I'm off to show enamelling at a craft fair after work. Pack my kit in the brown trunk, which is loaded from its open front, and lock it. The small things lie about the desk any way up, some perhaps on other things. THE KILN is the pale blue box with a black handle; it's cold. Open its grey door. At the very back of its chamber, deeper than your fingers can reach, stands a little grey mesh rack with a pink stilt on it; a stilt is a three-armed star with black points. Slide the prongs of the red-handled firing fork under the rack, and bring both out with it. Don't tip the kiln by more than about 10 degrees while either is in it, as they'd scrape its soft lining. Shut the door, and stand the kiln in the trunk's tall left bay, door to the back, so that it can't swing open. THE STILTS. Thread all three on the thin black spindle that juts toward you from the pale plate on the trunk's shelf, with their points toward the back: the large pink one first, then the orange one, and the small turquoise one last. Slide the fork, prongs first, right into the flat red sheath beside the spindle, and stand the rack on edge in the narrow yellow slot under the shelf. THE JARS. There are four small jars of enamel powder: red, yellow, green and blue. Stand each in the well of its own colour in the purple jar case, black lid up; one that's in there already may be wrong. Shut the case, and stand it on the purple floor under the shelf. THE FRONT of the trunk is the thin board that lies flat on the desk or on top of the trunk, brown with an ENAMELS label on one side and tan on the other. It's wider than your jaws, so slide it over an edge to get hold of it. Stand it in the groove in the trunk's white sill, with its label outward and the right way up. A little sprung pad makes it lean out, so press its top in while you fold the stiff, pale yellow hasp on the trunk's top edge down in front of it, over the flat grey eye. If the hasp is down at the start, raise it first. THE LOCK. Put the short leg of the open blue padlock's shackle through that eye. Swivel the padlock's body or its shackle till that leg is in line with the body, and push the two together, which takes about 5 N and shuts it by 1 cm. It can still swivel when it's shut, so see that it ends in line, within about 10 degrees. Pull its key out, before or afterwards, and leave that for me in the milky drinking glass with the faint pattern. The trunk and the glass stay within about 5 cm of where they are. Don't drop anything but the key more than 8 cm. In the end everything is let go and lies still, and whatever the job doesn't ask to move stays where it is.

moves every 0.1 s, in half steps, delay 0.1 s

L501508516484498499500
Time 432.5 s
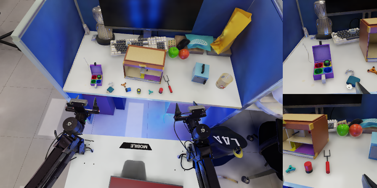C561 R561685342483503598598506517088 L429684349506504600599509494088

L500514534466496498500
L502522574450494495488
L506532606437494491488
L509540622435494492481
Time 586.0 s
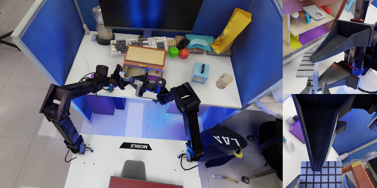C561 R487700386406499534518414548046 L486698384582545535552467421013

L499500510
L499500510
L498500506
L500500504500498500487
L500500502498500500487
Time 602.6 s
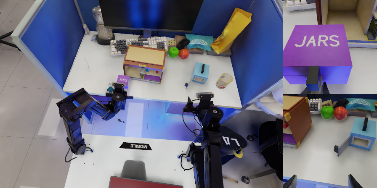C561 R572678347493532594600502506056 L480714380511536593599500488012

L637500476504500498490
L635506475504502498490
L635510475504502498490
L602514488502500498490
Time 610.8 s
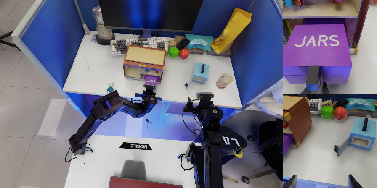C561 R572678347493532594600502506056 L518720385516533593599500483012

L503498514
L503498514
L503500514
L503500514
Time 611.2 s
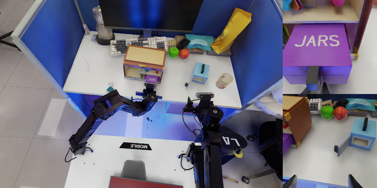C561 R572678347493532594600502506056 L519720387516533593599500483012

L501500514
L503500516
L503500514
L503500514
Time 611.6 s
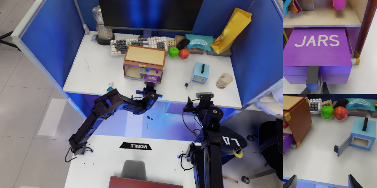C561 R572678347493532594600502506056 L519720390516533593599500483012

L503500514
L503498514
L503498514
L503498516
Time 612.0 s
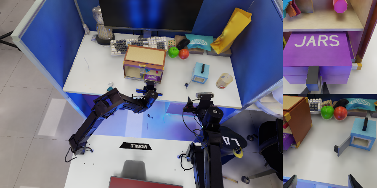C561 R572678347493532594600502506056 L520720392516533593599500483012

L503500514
L503500514498500502490
L503498514
L503498514
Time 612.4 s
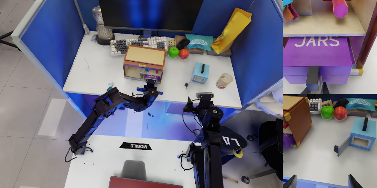C561 R572678347493532594600502506056 L521720395516534593599500483012

L503500514
L503500514
L503498514
L503496516498500500490
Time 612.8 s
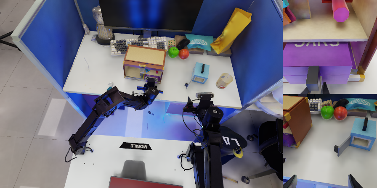C561 R572678347493532594600502506056 L521720397516534593599501483012

L503498516
L503498514
L503500514
L503498514
